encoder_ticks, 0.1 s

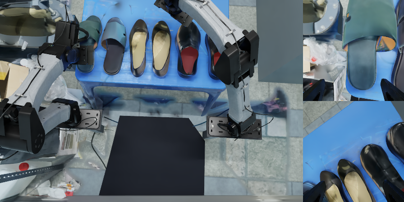R joints 40 124 121 -76 20 71, 389 -60 657, 36 -15 -92, -54 -84 -8, 92. L joints -7 64 35 -40 -9 -8, 237 309 566, 37 12 -92, 7 -99 -10, 90. Camera -104 4 1455, 20 1 -98, 6 -100 0
2503,3457,3420,1187,2277,2859,92,1971,2782,2451,1594,1943,1957,90

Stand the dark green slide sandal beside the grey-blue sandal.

2503,3457,3420,1187,2277,2859,92,2025,2793,2579,1500,1999,1951,90
